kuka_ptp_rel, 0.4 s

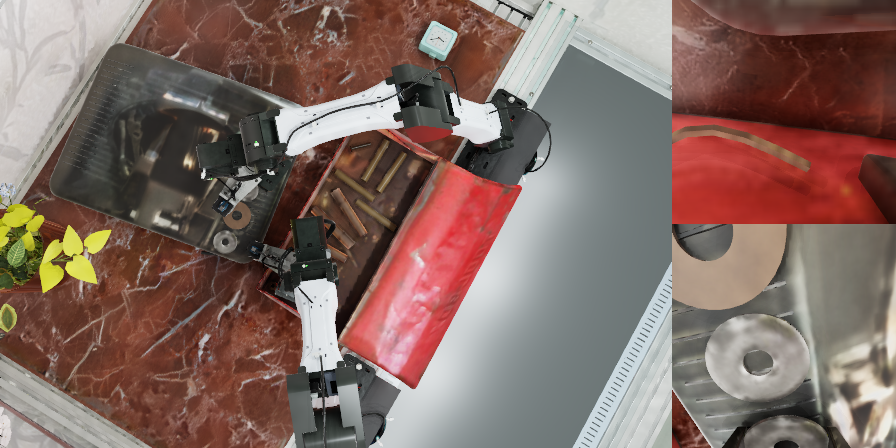R joints 42 126 113 -68 6 -43, 356 -8 103, 18 3 -98, 98 -9 17, 42. L joints -51 92 45 -37 -14 -58, 199 119 17, 26 5 -97, 13 -99 -2, 71. Camera 102 123 1292, 6 -10 -99, -86 -51 0

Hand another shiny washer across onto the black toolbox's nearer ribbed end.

R: PTP_REL {A1 -0.05, A2 0.10, A3 -0.11, A4 0.11, A5 -0.18, A6 0.05}
R: GRIP(54.5)
L: PTP_REL {A1 -0.26, A2 0.14, A3 0.08, A4 0.00, A5 -0.17, A6 -0.34}
L: GRIP(39.7)
